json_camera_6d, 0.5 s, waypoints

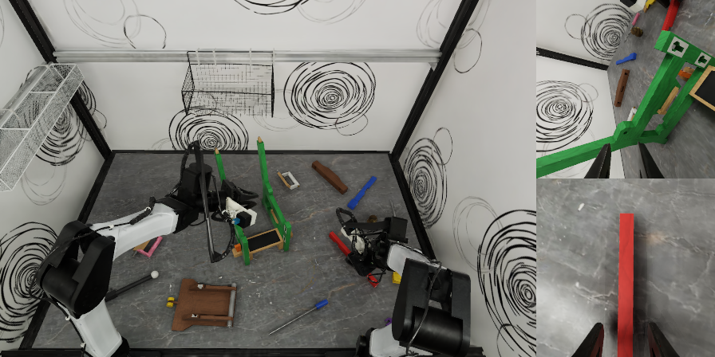R 262 239 938, -28 22 93, 82 -45 35, 38. L -44 60 876, 85 -1 52, -22 90 37, 26. Camera 897, 1 -64 -77
{"right": {"position": [0.262, 0.239, 0.938], "rotation": [-0.497, -0.866, 0.058, 0.821, -0.448, 0.354], "gripper": 0.038}, "left": {"position": [-0.044, 0.060, 0.876], "rotation": [0.473, 0.427, -0.770, -0.218, 0.904, 0.367], "gripper": 0.026}}

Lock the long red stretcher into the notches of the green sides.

{"right": {"position": [0.262, 0.241, 0.941], "rotation": [-0.475, -0.877, 0.067, 0.835, -0.425, 0.350], "gripper": 0.038}, "left": {"position": [-0.045, 0.060, 0.876], "rotation": [0.474, 0.426, -0.771, -0.218, 0.905, 0.366], "gripper": 0.026}}
